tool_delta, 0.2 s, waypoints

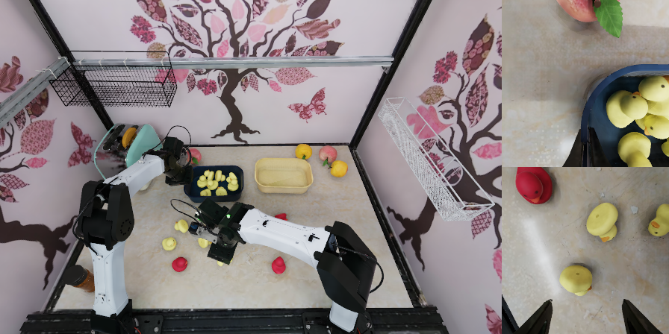R -91 704 268, -23 97 10, 27 -4 96, 70. L -268 745 561, 10 93 34, 99 -12 4, 6. Camera 796, 0 76 65, 100 0 0

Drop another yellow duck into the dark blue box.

R488487507504494498501 L500499501501501500494
